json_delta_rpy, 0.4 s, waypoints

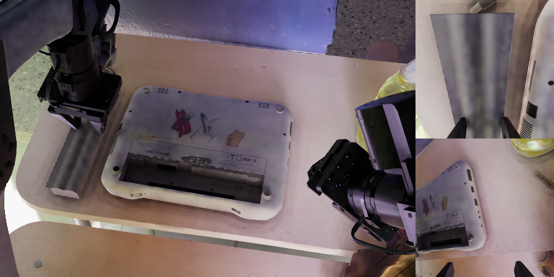R 266 -82 122, 53 34 -78, -23 -83 -51, 60. L 359 278 44, 2 5 -100, -3 -100 -5, 36. Camera -116 -1 706, 58 12 -80, 19 -98 -1

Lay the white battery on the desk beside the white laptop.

{"right": {"position": {"x": 0.4, "y": 0.0, "z": -0.2}, "rotation": {"roll": 0.3, "pitch": -0.4, "yaw": 0.1}, "grip": 0.63}, "left": {"position": {"x": -3.1, "y": 3.1, "z": -19.9}, "rotation": {"roll": 1.8, "pitch": 1.8, "yaw": 0.9}, "grip": 0.22}}
